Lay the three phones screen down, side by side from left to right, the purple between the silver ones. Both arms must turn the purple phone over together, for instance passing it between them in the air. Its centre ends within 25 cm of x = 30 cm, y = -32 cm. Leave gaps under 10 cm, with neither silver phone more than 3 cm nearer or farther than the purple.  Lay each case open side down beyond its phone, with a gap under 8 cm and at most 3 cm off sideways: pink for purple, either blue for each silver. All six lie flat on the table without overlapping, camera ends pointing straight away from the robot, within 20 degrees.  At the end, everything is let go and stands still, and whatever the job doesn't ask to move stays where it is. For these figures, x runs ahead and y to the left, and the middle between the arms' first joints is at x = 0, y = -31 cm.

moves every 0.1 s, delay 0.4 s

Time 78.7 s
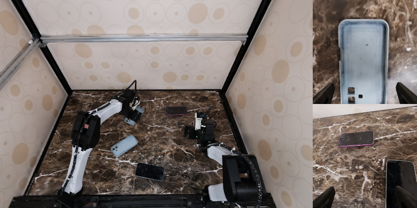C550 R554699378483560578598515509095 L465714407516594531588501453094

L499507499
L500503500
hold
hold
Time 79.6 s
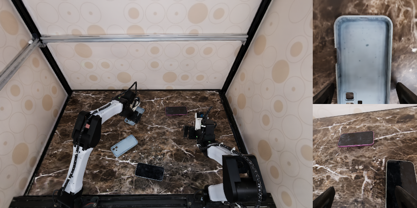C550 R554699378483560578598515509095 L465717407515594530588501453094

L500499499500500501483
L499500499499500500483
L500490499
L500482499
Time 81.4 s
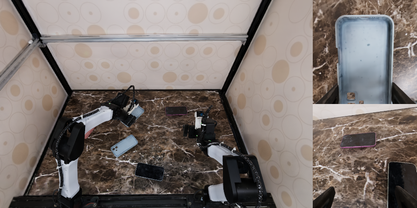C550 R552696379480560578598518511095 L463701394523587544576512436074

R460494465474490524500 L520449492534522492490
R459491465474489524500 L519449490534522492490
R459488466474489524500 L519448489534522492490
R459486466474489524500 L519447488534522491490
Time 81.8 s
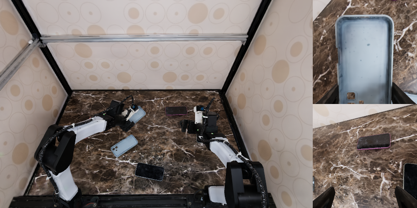C550 R545687377464562570592536516095 L464696389535575556564524427074

R458486466474489524500 L519446487535522491490
R459488466473489524500 L517446485535522491490
R459489466472489524500 L517446483535522491490
R460489468472489523500 L516445482535522491490
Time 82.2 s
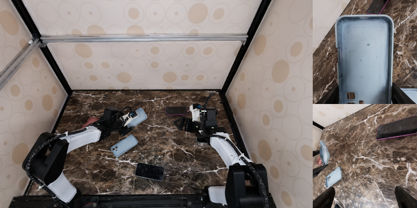C550 R535680371445563555581556517095 L467692383548562562551538423074

R461487468472489523500 L514445481535522491490
R461484469473489523500 L512446480535522492490
R462482470473489523500 L510446479535521492490
R462481471473489523500 L510447477535521492490
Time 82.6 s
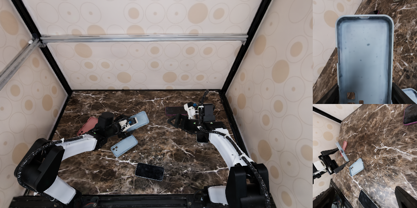C550 R523672365427557539565574514095 L471686377562547563538552423074

R463479473474489524500 L509448475535521492490
R464478476475489523500 L508449473535521492490
R468481478477489522500 L507451474534520492490
R476490481479491517500 L506456477529517493490
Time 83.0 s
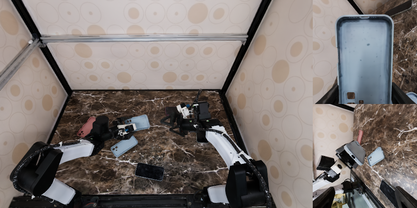C550 R512665358414546521548588505095 L473680371575531558527566430074

R480497483479491515500 L505459477528516494490
R482499485481492514500 L504464477526515495490
R483501486482492513500 L503469477524514495490
R488503489485493509500 L501474481519510496490
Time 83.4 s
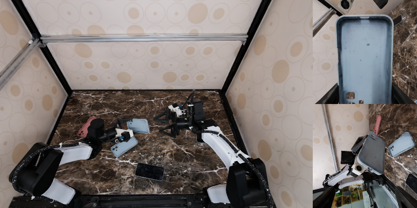C550 R502656353404529507528596494095 L475674365586516549519579442074

R491503492489495506500 L501478483518510496490
R492505492491496503500 L500481484517510496490
R491510491492496502500 L499482484518510496490
R491513491491496501500 L499482484518510497490
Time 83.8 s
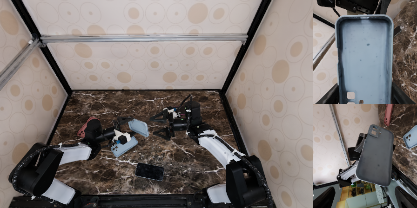C550 R497653350401515499515597483095 L477667361592505540515587454074

R491515492492497500500 L499482484519511497490
R491516493492498499500 L499483484520512497490
R493516494492498498500 L499485488516509497490
R496517496492499498500 L499484490514506497490
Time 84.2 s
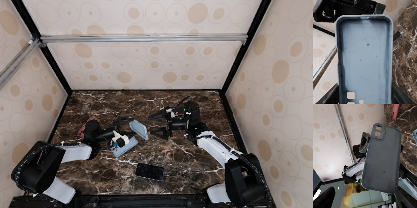C550 R495650349401510496511598481095 L478665358595500532513591461074

R498518498492500497500 L499481492512503497490
R499518499493500497500 L498483494510502497490
R499519498493500497500 L498485495509501498490
R498519498493500497500 L498486496508501498490
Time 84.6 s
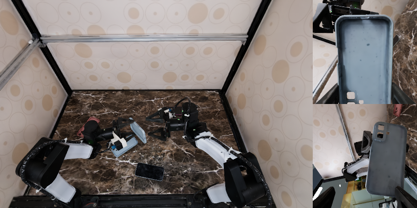C550 R493650347401508493509598481095 L478665356597496523511594469074

R499517498493500497500 L498488497507501498490
R499512499495500498500 L498489498505500498490
R500506500497500499500 L499492498503500499490
R500503500 L499495499
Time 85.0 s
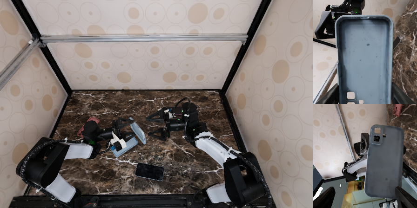C550 R493650347401509493510597479095 L478663355598494521512595473074

L500498500
hold
L500502501
L500502501
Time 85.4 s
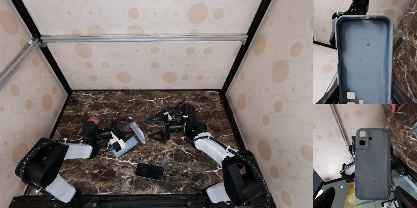C550 R492654347401510493512596475095 L478660354598492520513597478074

L500502501
hold
hold
hold
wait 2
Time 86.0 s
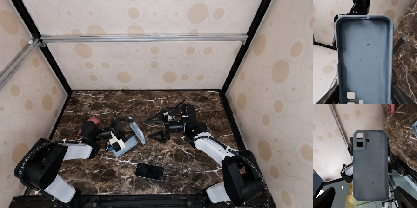C550 R492654347401510493512596475095 L478660354598492520513597478074

hold
R492502498501502499500
R483505497501503498500
R478506496502504497500
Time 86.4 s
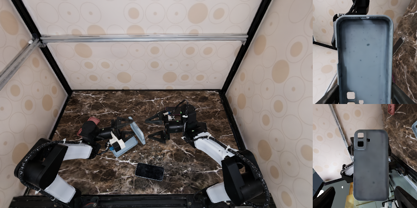C550 R492654347401510493512596474095 L478660354598492520512596477074

R478505498503506497500
R484503502504506498500
R489501504504506498500
R492499505504506499500
R492498504504505500500
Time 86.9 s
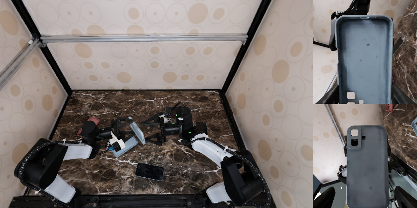C550 R487656344401513492515595474095 L478660354598492520512596477074

R492498503504504500500
R493497502504503500500
R495496503504503501500
R498496504503502501500
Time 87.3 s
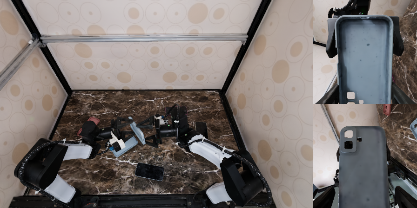C550 R483658343401516496517595474095 L478660354598492520512596477074

R499495504503502501461
R499495504503502501461
R500495503503502501480
R500496503502501501482
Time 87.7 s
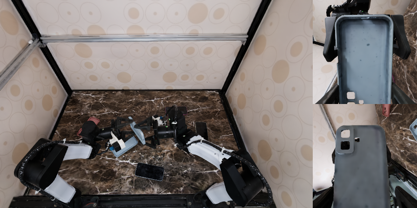C550 R481659343402518498518595474095 L478660354598492520512596477074

R500496502502501501482
R500496502502501501482
R500496502
R500496502
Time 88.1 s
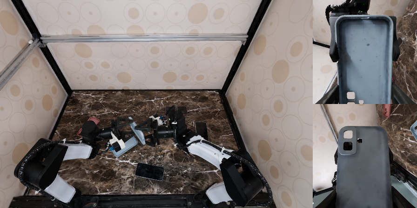C550 R481658343402517498517595475074 L478661354598493519512596476074

R500496502 L500499500501500499522
R500496502 L500499500501500499522
R500497501 L500499500500500500517
R500497499 L501503500
R500497498 L501505500
R500498498 L501504500
R506498498 L495504498
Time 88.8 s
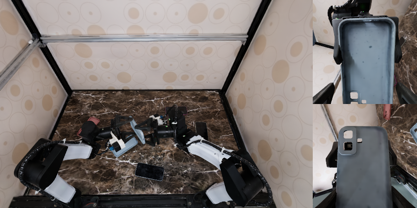C550 R481658344402517501517596476074 L478659354598491520513597479094

R512497498 L489504497
R525499498502499495490 L481506492496499504500
R537503499505500490490 L477511485493498508500
R543511500507500484490 L484518478489496513500
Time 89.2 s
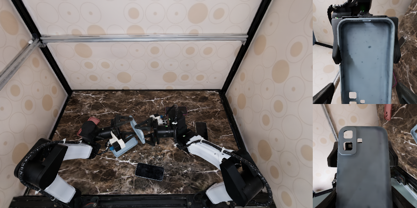C550 R481658344401517501516596476074 L478660354597491520513597478094

R542518501508499480490 L492526477485496517500
R532519498506498482490 L498533482484497516500
R529527497506498479490 L505543484480494518500
R530531499507499476490 L513546483478493520500
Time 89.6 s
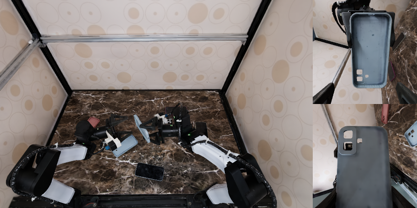C550 R488658346402521504520596479074 L471657354596494526512597478094

R533533504509501474490 L517541480479491522500
R536535508510502472490 L515535482481490523500
R537539508509502471490 L512534484481488524500
R537540508509502470490 L510536485481487524500
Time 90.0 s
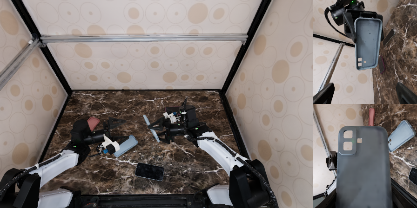C550 R498663348408538508536592486074 L471661349594510531501595467094

R537539510509502470490 L509536484481487524500
R538539511509502470490 L508534484481486524500
R539539511509502471490 L508531485481486524500
R540540511508503470490 L508531485481486524500
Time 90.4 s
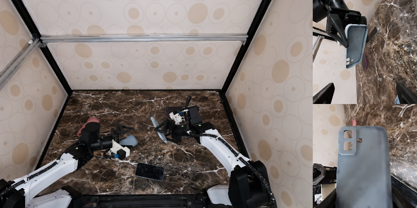C550 R507672351420557517557582495074 L478668343588534534486586451094

R541543509507503470490 L507532485481485523500
R541544509507504470490 L506531483482486523500
R541543510508504470490 L506530482482486523500
R541540513509504470490 L507528481483486523500
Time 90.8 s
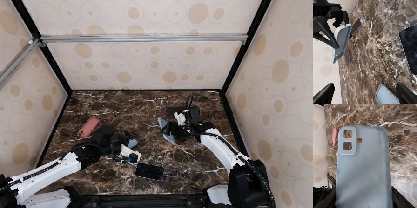C550 R516681356438573528576564503074 L483675337574558535474572436094

R540537514510504471490 L506527480483486523500
R539535515511504471490 L506527479483487523500
R534533513511504471490 L504527478482487523500
R529530512511503471490 L504527476482487523500
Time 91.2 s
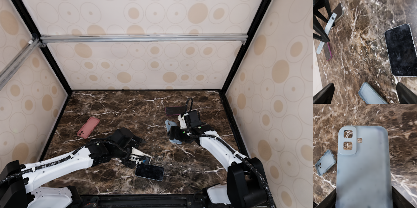C550 R527693359460584537591541504074 L488683333555577531469553421094

R520528509509502477490 L503527474482488523500
R516526507506502484490 L502526473482488524500
R512525505504502490490 L498526475481488524500
R508525503502502494490 L495527477481489525500
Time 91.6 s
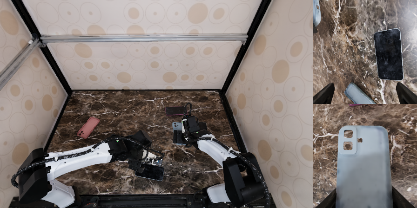C550 R537704363484587547599516503074 L494689329535591523470534411094

R505522501501501495490 L490527480485492520500
R504518500500501496490 L487527481488495516500
R503511500500500497490 L485523481491498511500
R503507499 L489519484493500507500
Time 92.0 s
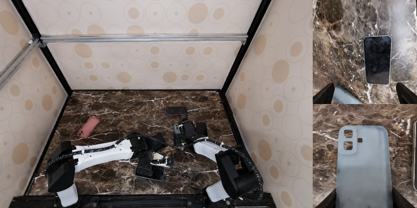C550 R540712365497585553600502503074 L499695325516598512477515404094

R504507497499500497490 L492516485494501506500
R505508495498500497490 L492516485494502506500
R505509494497500497490 L492515486494502506500
R505509493497501496490 L492515486494502506500
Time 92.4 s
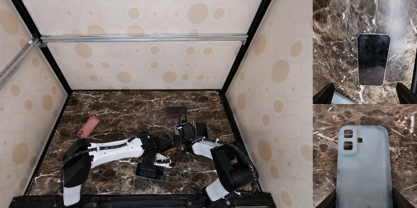C550 R540715366498584554600501502074 L498700324505600505483506402094

R505508494497501497521 L492514486494502506500
R504505495498501498521 L492514486494502506500
R502503496498500499517 L492512487495502505500
R501502497 L492508490496502504500
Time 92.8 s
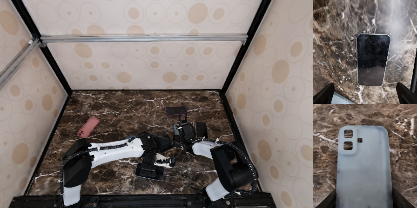C550 R540716366498583555600501503074 L498700324505600505484506401094

R501502497 L494503495498501502500
R501502498 L497500498
R501489498
R501479498
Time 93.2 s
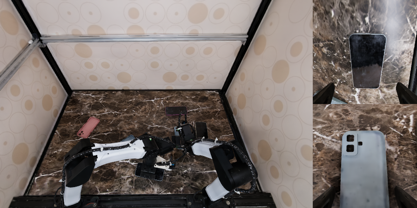C550 R541717365500584554600499502094 L497703321502600501482501402094

R500475501
R497467507503500501500
R497468508503500501500
R498471505
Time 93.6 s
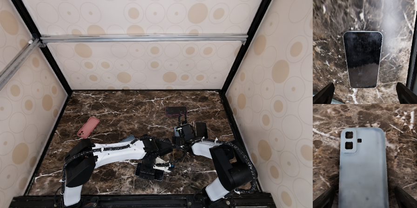C550 R542717364501585552600498502094 L496704320500600500482500402094

R498473504
R498475504503500501500
R498477505503500501500
R497477506503500502500
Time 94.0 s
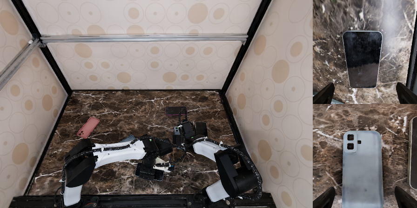C550 R542712364501586551600497502094 L496704320500600499482499402094

R497476507504500502500
R496475507504500502500
R496478507504500502500
R496481507504500502500
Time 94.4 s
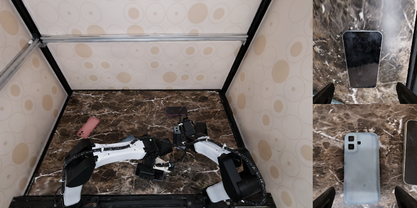C550 R542708363502586550600497502094 L496704320500600499482499402094

R497483507504500502500
R497484507504500502500
R496483508505500502500
R496483509505500502500
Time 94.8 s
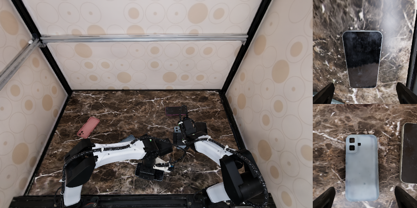C550 R542706363502587550600496502094 L496704320500600499482499402094

R496485508505500502500
R497491505503500501500
R499497501
hold
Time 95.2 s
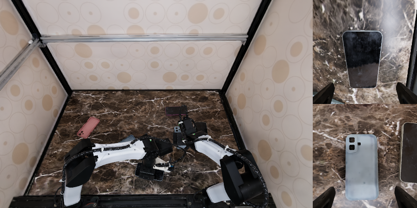C550 R542705363502586550600497502094 L496704320500600499482499402094

hold
hold
hold
hold
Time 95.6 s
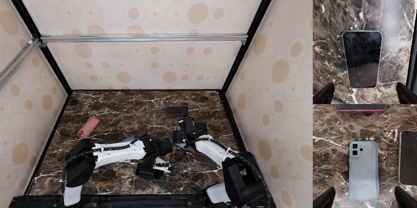C550 R541702365501585553600498502094 L496704320500600500482500402094

hold
L506508500
L512515500
L514522500
L514527500
L511525501
L508523501
L505521501
L503523501
L501523500499498503500
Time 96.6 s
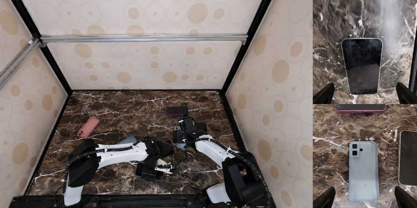C550 R542702365501585553600498502094 L499707319501600500480500402094

L501522500499498503500
L501521500499498502500
L501521500
L500522500499498502500
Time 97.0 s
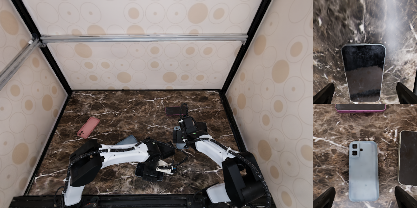C550 R542702365501585553600498502094 L500710320502600501480501402094

L501519500499498502500
L500516500499498502500
L501514500499498502500
L500514499499498503500
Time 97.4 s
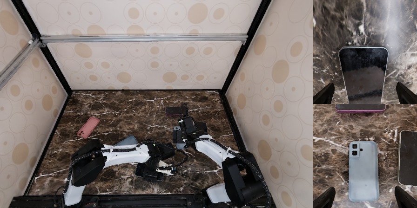C550 R542702365501585553600498502094 L500713320502600500480501402094

L499513499499498503500
L499513499499498503500
L500511499
L501506500
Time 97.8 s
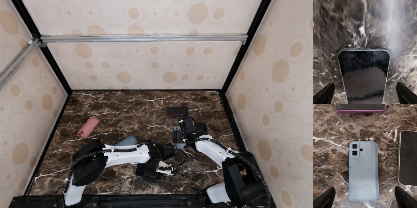C550 R542702365501585553600498502094 L501714320503600501480501402094

hold
hold
L501499501
hold
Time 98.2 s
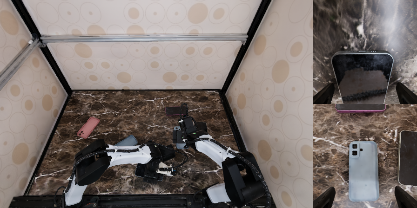C550 R542702365501585553600498502094 L500717319500600499482499402094

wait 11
L501499500500500500460
L500499500500500500460
L500499500500500500477
L499500500500500500482
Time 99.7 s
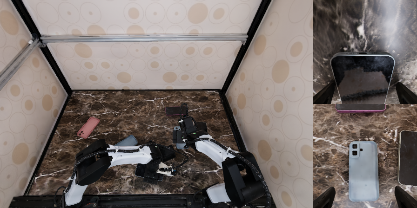C550 R542702365501585553600498502094 L500718320500600500482500402094

L499500500500500500482
L500500500500500500482
R500499499501499506500 L499491500
R500497498502498511500 L500482500
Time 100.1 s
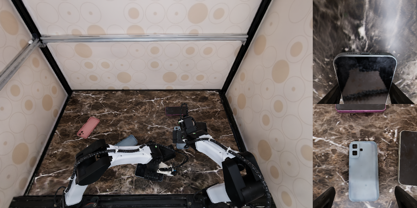C550 R542702365501585553600498502094 L500718320500600500482500402071

R500493496503497517500 L500467500498498499490
R500493493503495521500 L500455501497497497490
R496497493502494518500 L498456500496496496490
R493496492502491520500 L495453502491492492490
R491494491502490522500 L494452506487487489490
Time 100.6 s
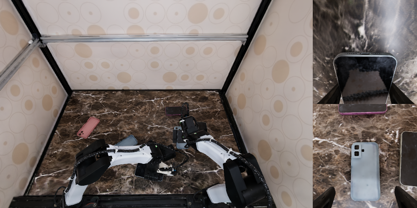C550 R541700365496584554600503502094 L501716320499600500482500402071

R492491489502489525500 L494458511484483486490
R489487488503488526500 L496464512482482484490
R485487487503486527500 L498470509481482483490
R483487486502486527500 L500472507481482482490
